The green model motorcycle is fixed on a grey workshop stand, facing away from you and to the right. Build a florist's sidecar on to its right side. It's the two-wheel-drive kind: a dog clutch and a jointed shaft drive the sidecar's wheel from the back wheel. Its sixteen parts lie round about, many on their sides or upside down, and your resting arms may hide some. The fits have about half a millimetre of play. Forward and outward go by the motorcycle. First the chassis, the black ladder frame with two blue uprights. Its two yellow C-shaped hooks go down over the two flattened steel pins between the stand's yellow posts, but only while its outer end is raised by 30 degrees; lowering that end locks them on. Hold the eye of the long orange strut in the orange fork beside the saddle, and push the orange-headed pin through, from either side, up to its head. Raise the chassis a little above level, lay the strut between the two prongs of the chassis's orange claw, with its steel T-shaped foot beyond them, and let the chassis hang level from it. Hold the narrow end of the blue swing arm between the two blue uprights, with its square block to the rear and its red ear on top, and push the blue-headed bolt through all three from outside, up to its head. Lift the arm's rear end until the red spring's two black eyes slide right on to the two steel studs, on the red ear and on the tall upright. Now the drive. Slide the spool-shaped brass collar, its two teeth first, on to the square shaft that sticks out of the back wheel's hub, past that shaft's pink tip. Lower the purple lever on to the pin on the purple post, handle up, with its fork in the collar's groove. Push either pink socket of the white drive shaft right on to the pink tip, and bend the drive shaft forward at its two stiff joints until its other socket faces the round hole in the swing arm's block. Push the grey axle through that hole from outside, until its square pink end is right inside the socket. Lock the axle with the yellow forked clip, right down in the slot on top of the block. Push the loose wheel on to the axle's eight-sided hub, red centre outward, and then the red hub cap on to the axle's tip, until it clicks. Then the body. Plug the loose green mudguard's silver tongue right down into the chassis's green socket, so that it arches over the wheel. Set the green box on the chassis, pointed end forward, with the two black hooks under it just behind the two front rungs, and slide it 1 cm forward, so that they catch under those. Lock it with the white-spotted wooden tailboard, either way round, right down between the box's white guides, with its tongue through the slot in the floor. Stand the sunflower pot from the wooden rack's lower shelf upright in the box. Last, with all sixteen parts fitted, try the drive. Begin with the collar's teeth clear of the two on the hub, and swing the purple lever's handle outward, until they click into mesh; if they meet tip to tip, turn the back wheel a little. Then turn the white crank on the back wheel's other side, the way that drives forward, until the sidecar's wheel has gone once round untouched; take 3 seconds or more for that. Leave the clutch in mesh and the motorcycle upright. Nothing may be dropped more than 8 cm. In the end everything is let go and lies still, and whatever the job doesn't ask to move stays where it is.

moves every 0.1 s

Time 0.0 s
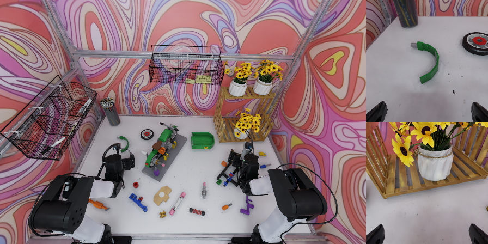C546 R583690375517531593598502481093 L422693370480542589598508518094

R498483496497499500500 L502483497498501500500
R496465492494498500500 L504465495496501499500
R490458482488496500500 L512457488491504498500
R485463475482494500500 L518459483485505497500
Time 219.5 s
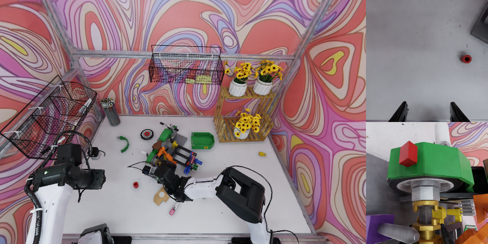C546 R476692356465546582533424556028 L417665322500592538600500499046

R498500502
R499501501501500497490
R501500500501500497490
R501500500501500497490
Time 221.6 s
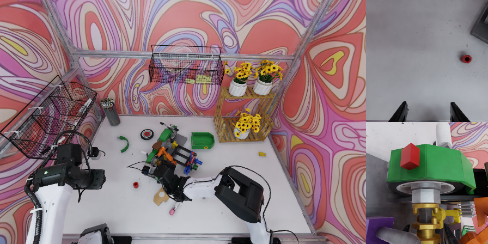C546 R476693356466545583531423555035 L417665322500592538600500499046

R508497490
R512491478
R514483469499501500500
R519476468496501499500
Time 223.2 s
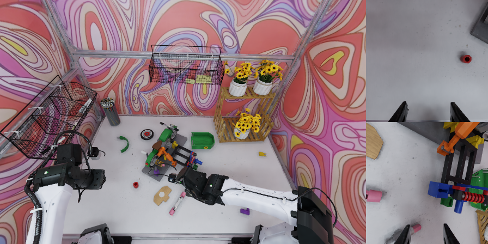C546 R514683330485580558524446581035 L417665322500592538600500499046

R551512475480505488500
R552513474480505488500
R553513474480505488500
R552513474480505488500
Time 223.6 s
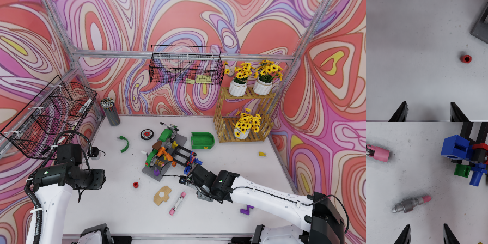C546 R528685325495589544524458588035 L417665322500592538600500499046

R551512473480504488500
R551512472480503488500
R551512471480503488500
R550512471480502488500
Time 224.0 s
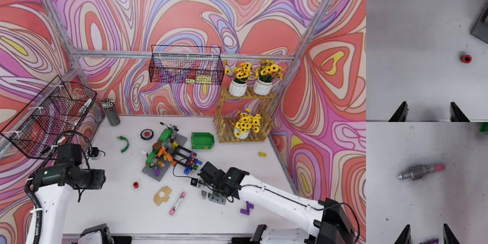C546 R541687319505595530527470592035 L417665322500592538600500499046

R550512471479502488500
R547512472480501489500
R544511472480500489500
R540509471481498490500
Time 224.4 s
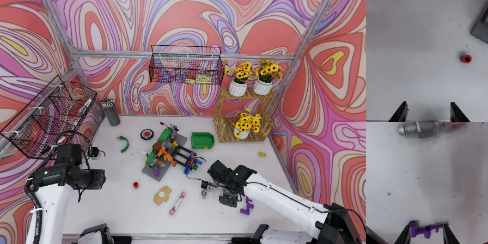C546 R554691314513598515529482594035 L417665322500592538600500499046

R535508474483498491500
R530507478485498492500
R526506481487499493500
R523506483488499494500
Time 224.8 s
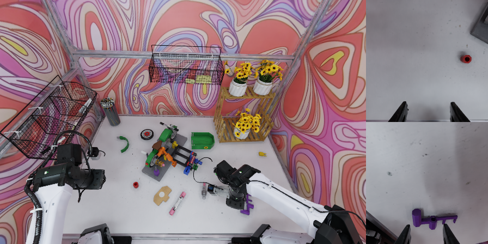C546 R561693310518598505528490595035 L417665322500592538600500499046

R521507483488500494500
R520507484489500495500
R518508485490500496500
R517508486492499496500
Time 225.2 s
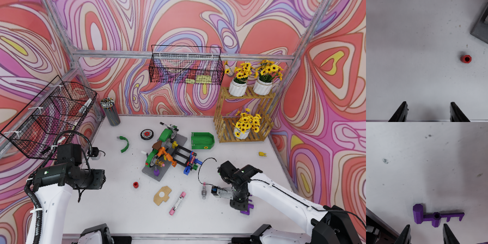C546 R566696308521598500529494595035 L417665322500592538600500499046

R513507488493499497500
R510506489494499498500
R509505490495500498500
R510505489495500498500
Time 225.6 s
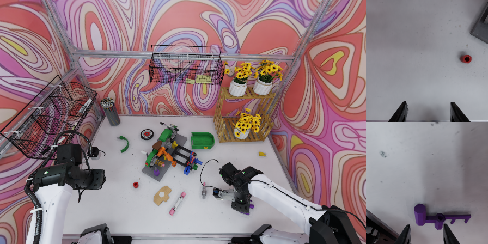C546 R568698307522598498529495596035 L417665322500592538600500499046

R510505489495501498500
R508503490495500498500
R506501491495500498500
R505500492495500499500
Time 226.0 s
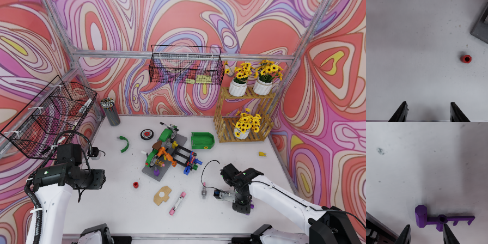C546 R569699306522598498530496595035 L417665322500592538600500499046

R505500491495500498500
R505500491495500498500
R505499491495500498500
R505499491495500498500
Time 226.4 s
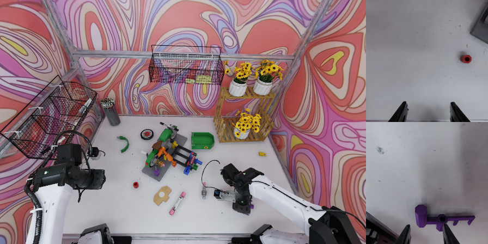C546 R569699306522597497529496595035 L417665322500592538600500499046

R505500492496500498500
R503500494497500499500
R502500496
R501500498
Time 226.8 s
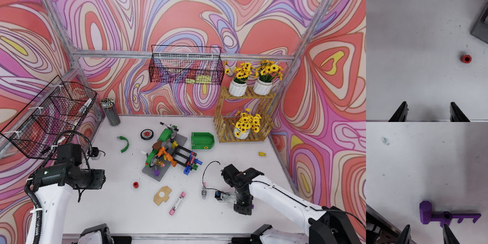C546 R570699304524597494529499596035 L417665322500592538600500499047

hold
hold
hold
R502502501
R505503501
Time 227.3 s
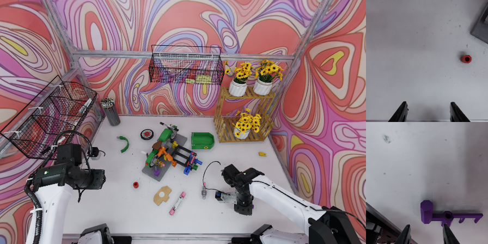C546 R571699304524597493530500595035 L417665322500592538600500499047

R505509502502500500500
R503513504503499501500
R500511506504499501500
R499510509505499502500
